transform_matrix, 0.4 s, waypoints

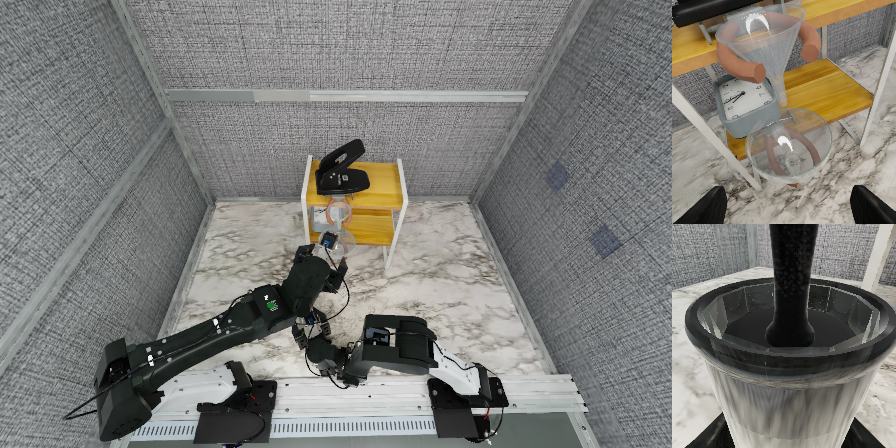R 215 145 43, 88 45 -15, 46 -89 2, 61. L 271 68 284, 89 -31 -34, -38 -91 -17, 79. Camera -135 58 882, 65 -2 -76, -1 -100 1
right matrix: 0.118 0.462 0.879 0.215 0.088 -0.887 0.454 0.145 0.989 0.024 -0.145 0.043; gripper: 0.061
left matrix: 0.259 -0.379 0.888 0.271 -0.283 -0.909 -0.306 0.068 0.924 -0.173 -0.342 0.284; gripper: 0.079

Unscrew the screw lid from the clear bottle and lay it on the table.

right matrix: 0.103 0.513 0.852 0.201 0.071 -0.858 0.508 0.182 0.992 0.008 -0.125 0.041; gripper: 0.021
left matrix: 0.536 -0.548 0.643 0.255 -0.485 -0.823 -0.297 0.120 0.691 -0.153 -0.706 0.239; gripper: 0.080
